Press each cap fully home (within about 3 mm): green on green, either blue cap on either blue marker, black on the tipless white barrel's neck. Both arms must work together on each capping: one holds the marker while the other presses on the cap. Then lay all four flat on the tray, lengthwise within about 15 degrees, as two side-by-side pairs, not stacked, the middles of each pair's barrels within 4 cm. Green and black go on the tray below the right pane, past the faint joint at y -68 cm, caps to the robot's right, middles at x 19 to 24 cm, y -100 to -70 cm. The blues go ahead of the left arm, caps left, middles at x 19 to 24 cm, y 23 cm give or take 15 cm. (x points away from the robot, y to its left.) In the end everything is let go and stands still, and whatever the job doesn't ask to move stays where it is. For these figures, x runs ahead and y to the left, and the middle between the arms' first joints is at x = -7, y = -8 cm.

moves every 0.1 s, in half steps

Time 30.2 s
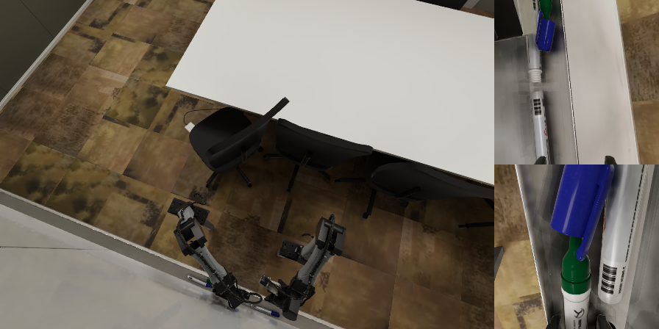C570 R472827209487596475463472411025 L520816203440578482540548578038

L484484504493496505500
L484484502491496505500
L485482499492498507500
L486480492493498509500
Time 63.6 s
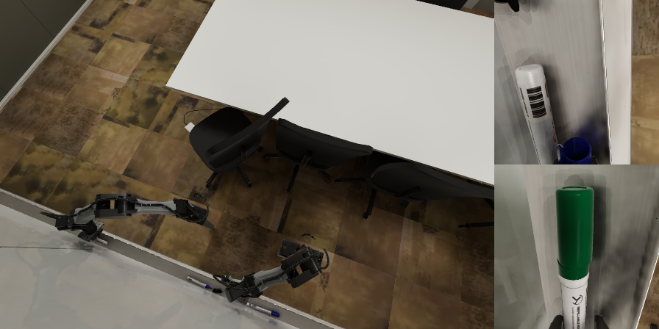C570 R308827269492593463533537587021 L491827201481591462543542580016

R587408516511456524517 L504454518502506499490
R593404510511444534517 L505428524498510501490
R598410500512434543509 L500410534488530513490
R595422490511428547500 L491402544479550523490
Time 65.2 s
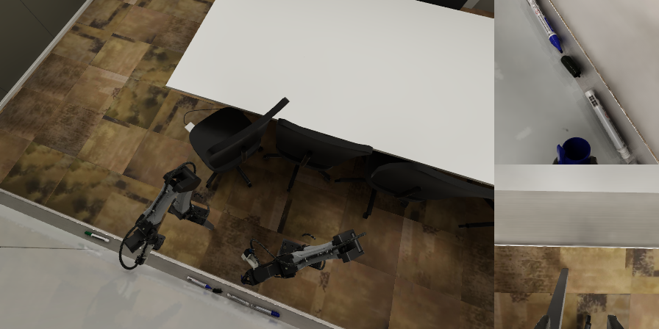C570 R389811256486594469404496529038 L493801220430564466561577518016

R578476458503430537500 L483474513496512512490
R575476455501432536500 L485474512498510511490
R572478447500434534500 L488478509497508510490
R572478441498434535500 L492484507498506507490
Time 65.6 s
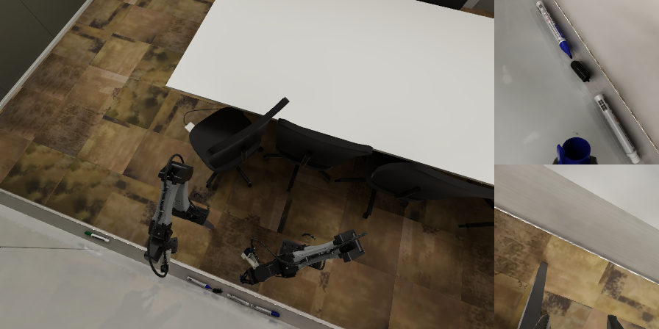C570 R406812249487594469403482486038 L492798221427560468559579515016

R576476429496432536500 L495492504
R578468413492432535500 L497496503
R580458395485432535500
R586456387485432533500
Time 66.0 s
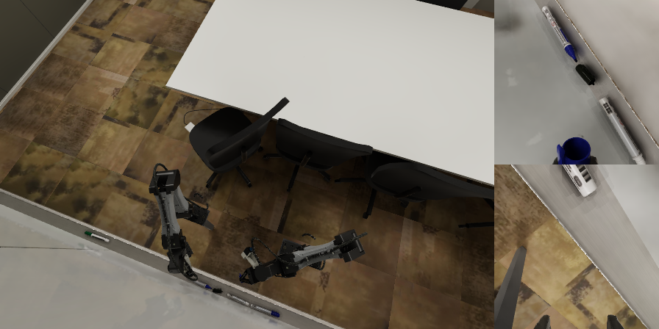C570 R422814240485595471420471447038 L491798222425559470558580514016

R592458386484432536500
R596460387484430536500
R590468392484436532500
R579476398485442529500
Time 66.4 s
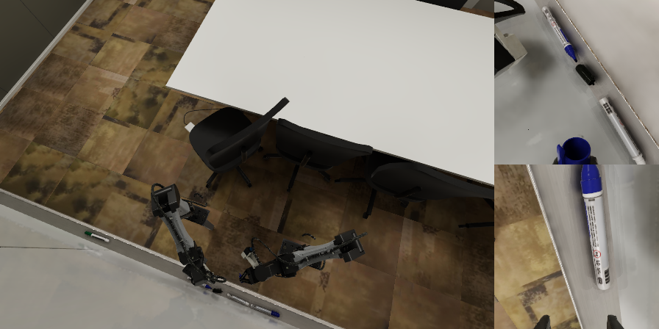C570 R437815229481593467448462423038 L491798222425559470558580514016

R546490419484462519500
R523502436483476511500
R504490454482488503500
R501480463483494500500
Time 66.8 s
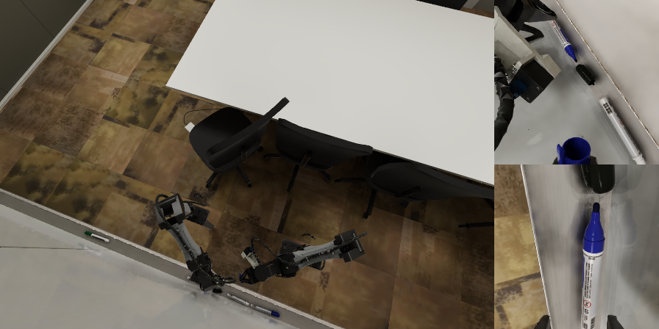C570 R443819221480591463466458416038 L491798222425559470558580514016

R498472473487498499500
R498472477489500498500
R497472480489500498500
R497472480489500498500
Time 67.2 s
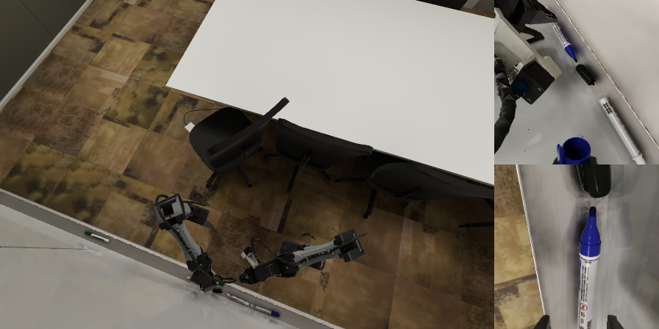C570 R443819220480590462467457416038 L491798222425559470558580514016

R499472481489500498500
R500474483490500497500
R499476485490502497500
R500480487492502496500
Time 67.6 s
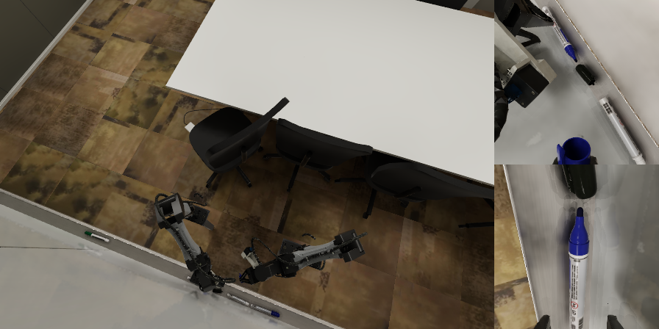C570 R443817219480589459467454417038 L491798222425559470558580514016

R501486491
R500494496
hold
hold
hold
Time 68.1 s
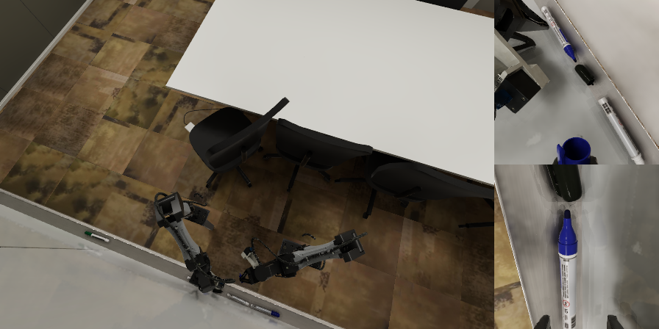C570 R443816218480588457466453418038 L491798222426560470558580514016

R500518496502502499490
R499530492502504499490
R499532492502504499495
R498542494
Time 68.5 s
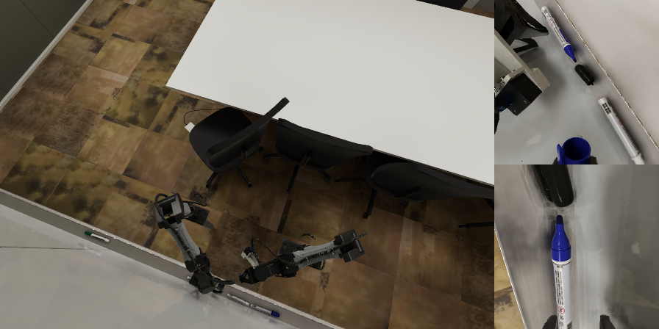C570 R443817216481588456465452419028 L491798222426560470558580514016

R497546497
R496542501
R496544506507502502500
R496544508505502502500
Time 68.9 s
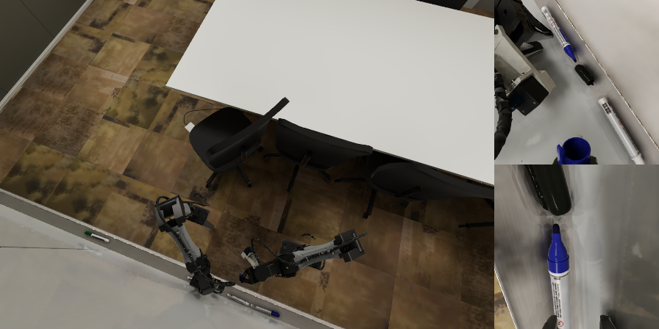C570 R443819214481588456465452420028 L491798222426560470558580514016

R495544508505502502500
R494544507
R493542505
R492542507507502502500
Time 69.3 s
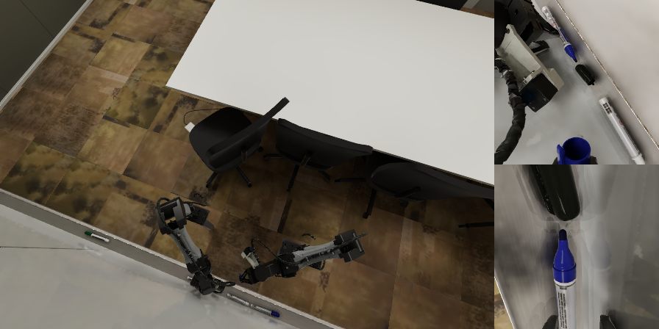C570 R443822214481588456465452420028 L491798222426559470558580514016

R493542509507502502500
R493536509507502502500
R493532509505502502500
R493530509
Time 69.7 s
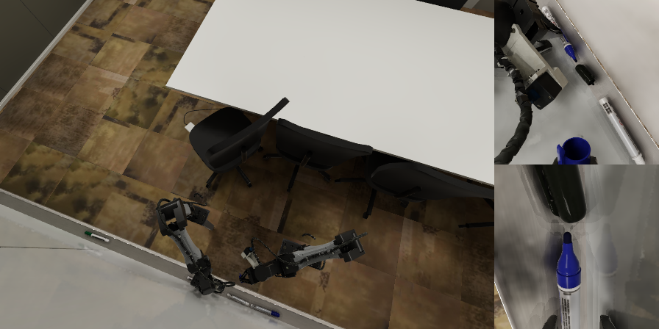C570 R443823214481588457464453419028 L491798222426559470558580514016

R493530509
R493528509
R493528509505502502500
R493524509
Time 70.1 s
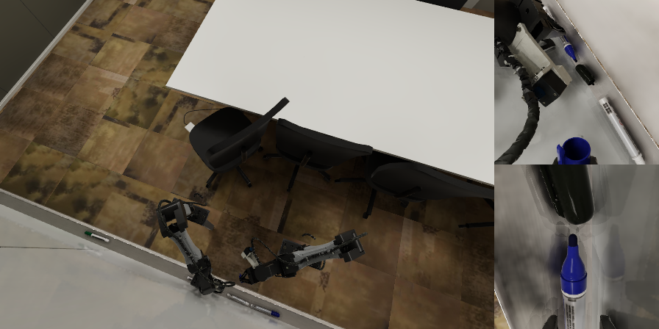C570 R443825215481588458464453419028 L491798222426559470558580514016

R495516508
R498506507
R500504506
R500502506
R500502504
R500502504
R500502504
R500502504
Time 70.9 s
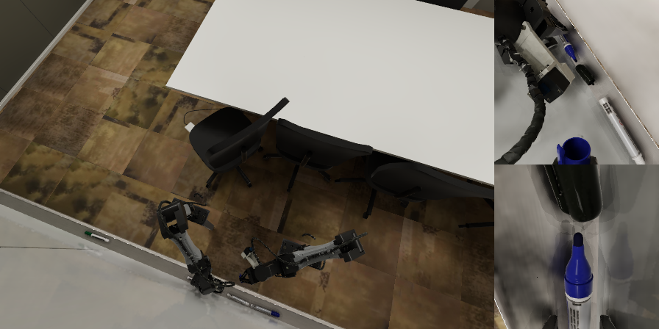C570 R442826215480588458464453419028 L491798222426559470558580514016

R500502504
R500502504
R500502504
hold
R498510505503500501491
R496520508504500500491
R496518508504500500476
R498516507504498500480
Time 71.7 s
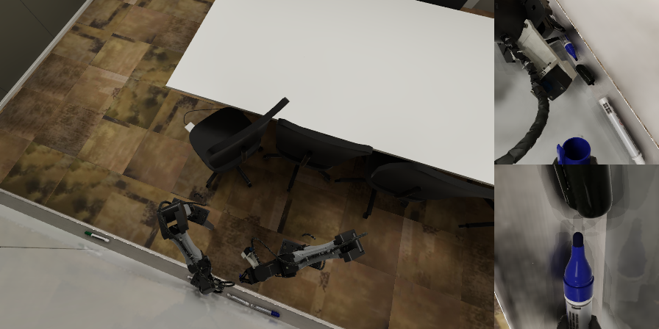C570 R442827215479589459464454419013 L491798222426559470558580514016

R499510503502498499488
R502506499502498499488
R503490503502498499488
R506472504
R515448511504502492490
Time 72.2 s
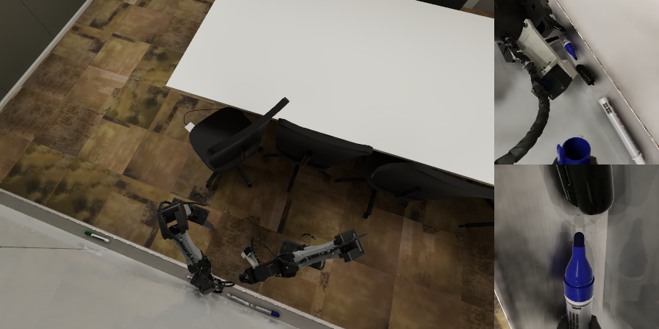C570 R441827216478589461464455418013 L491798222426559470558580514016

R524424519504508488490
R547414529508518471490
R569416540512528457490
R583432556523536447490
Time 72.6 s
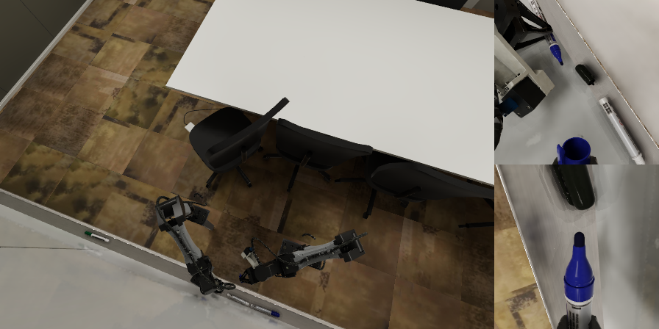C570 R445818219482592465455461419013 L491798222426559470558580514016

R589444571531542441490
R593448576535546440490
R597446577537548439490
R603442575537550439490
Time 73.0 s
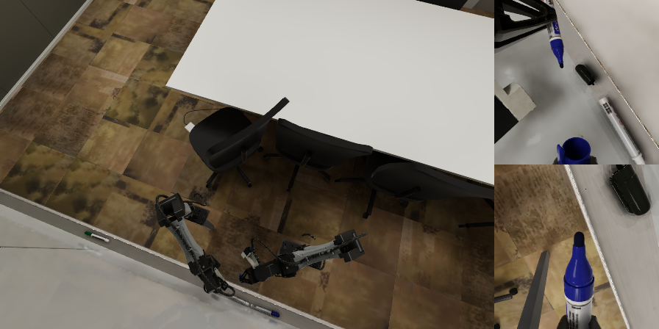C570 R458813230502599486430492429013 L491798222426559470558580514016

R606438571539550438490
R607436569539550438490
R606432567541550438490
R601430558538546443490
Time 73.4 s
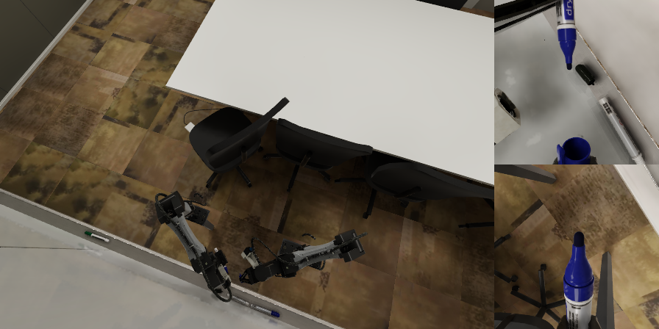C570 R470809240525597502416523451013 L491798222426559470558580514016

R597430549537542445490
R583438522528530455490
R572444499520522463490
R555450488508512471490
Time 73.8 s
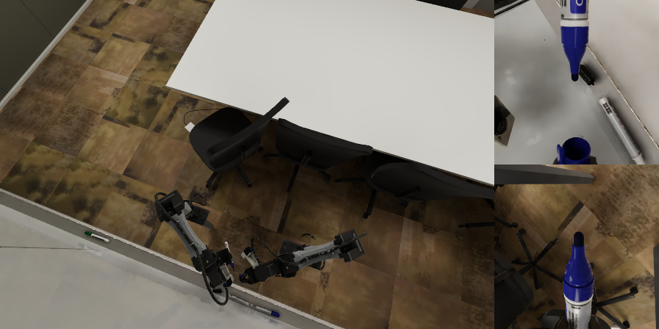C570 R478805245540591511414541470013 L491798222426559470558580514016

R541462489503506480490
R528474494501502487490
R523478493498498488490
R521478494498498488490
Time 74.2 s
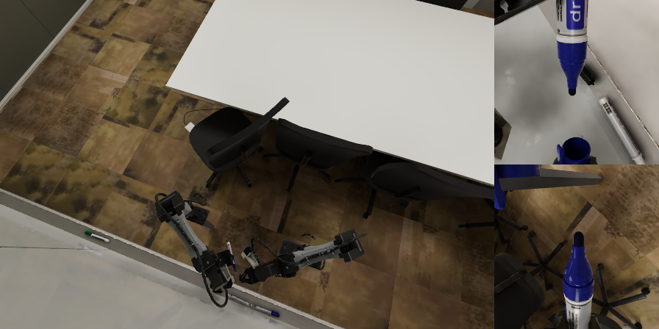C570 R481803244544589512415546475013 L491798222426559470558580514016

R521478492496496489490
R519480493496496491490
R513486495497498493490
R506494500
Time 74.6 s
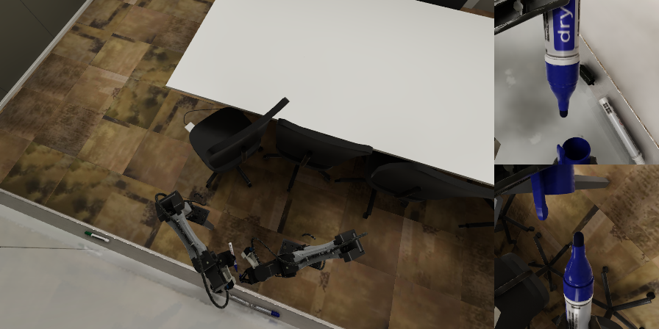C570 R483800243547587512417549474013 L491798222426559470558580514016

hold
hold
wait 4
L494500500
R499502503 L487498500
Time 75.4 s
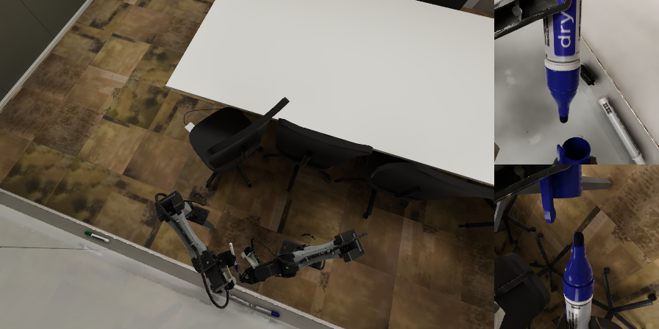C570 R483800243548587511417550474013 L491798222426560470559580514016

L485498501
L485496506
L486494507
L486494509
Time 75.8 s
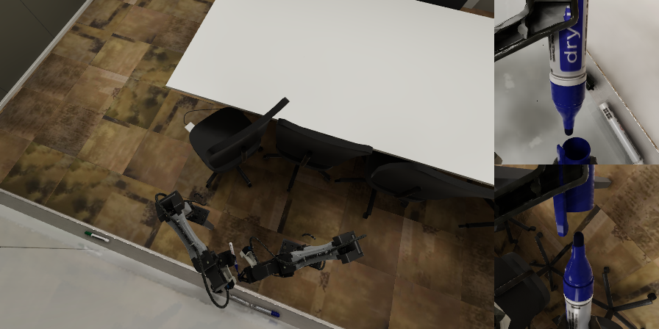C570 R483800244548587512417549474013 L489798223426561470560579514016

L490494508
L493494505
L494494500
L495496498
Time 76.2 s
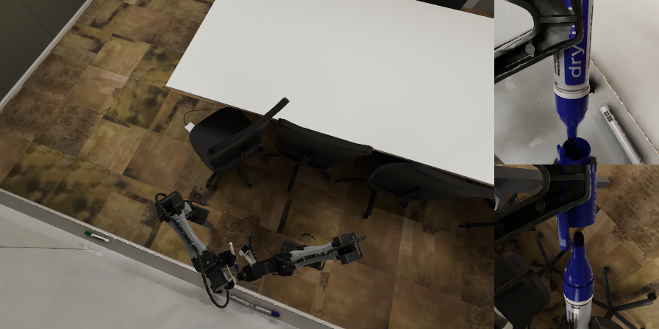C570 R483800244548587512417549474013 L489798224426561470560579514016

L495496498
L496496500
L496496500
L496496500
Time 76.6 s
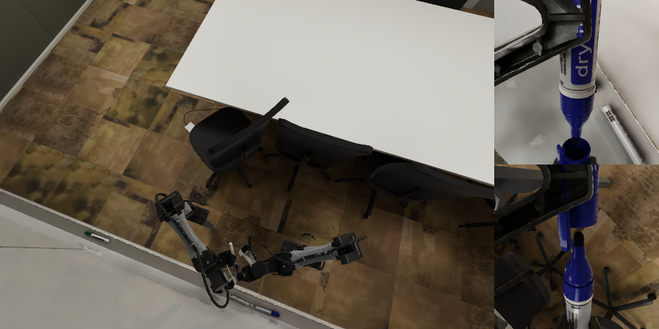C570 R483800244548587512417549474013 L488798224426560470559580514016

hold
hold
hold
hold
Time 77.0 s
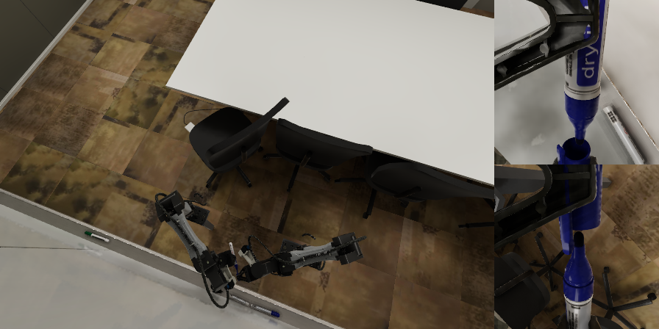C570 R483800244548587512417549473013 L488797224425559470558580514016

hold
L503504501
L503506503
L503506503
L503506503
L505508502
L505508502
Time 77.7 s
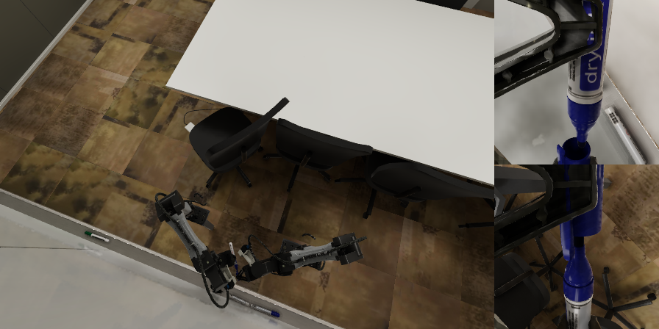C570 R483800244548587512417549473013 L488797224425559470558580514016

L505508502
L505508502
L505508502
L504506500
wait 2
